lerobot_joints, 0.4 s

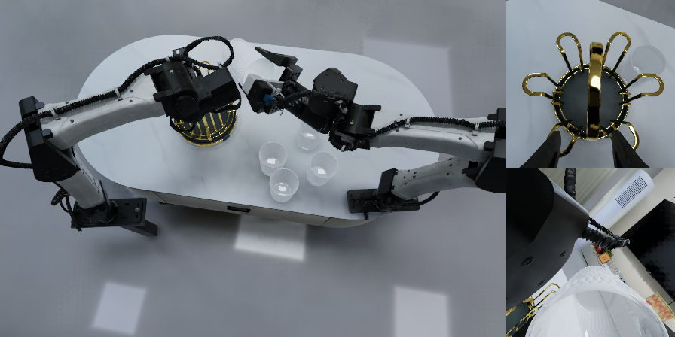R joints 67 71 50 23 18 -47, 213 -35 347, 65 75 4, 50 -48 72, 76. L joints -67 102 98 -76 -41 -77, 239 115 216, 64 15 -75, 22 -98 0, 46. Camera -196 -29 854, 35 0 -94, -4 -100 -2
{"right_j1.pos": 66.7, "right_j2.pos": 71.4, "right_j3.pos": 50.5, "right_j4.pos": 23.4, "right_j5.pos": 17.7, "right_j6.pos": -47.0, "right_grip.pos": 81, "left_j1.pos": -67.2, "left_j2.pos": 102.5, "left_j3.pos": 97.6, "left_j4.pos": -76.4, "left_j5.pos": -40.5, "left_j6.pos": -76.6, "left_grip.pos": 48}

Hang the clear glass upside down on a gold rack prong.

{"right_j1.pos": 65.3, "right_j2.pos": 72.5, "right_j3.pos": 51.6, "right_j4.pos": 34.6, "right_j5.pos": 10.5, "right_j6.pos": -52.6, "right_grip.pos": 38, "left_j1.pos": -62.4, "left_j2.pos": 92.0, "left_j3.pos": 99.7, "left_j4.pos": -69.9, "left_j5.pos": -28.4, "left_j6.pos": -70.5, "left_grip.pos": 92}
